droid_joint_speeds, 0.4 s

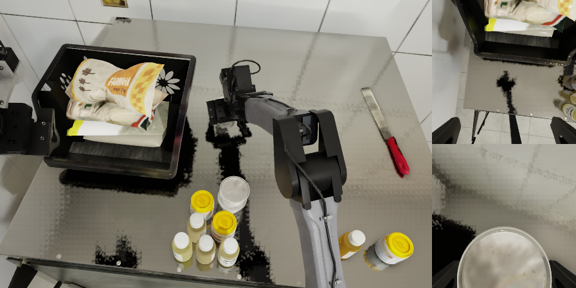R joints 14 140 106 -15 0 -1, 597 -81 17, 62 15 -77, 24 -97 1, 90. L joints 13 76 98 -85 6 12, 269 277 308, 44 1 -90, 0 -100 -1, 92. Camera -18 -3 702, 58 -5 -81, -2 -100 5

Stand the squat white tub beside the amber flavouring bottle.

[-0.01, 0.04, 0.05, -0.01, -0.04, -0.01, 0.01, 0.00, 0.00, 0.00, 0.00, 0.00, 0.00, 0.00]
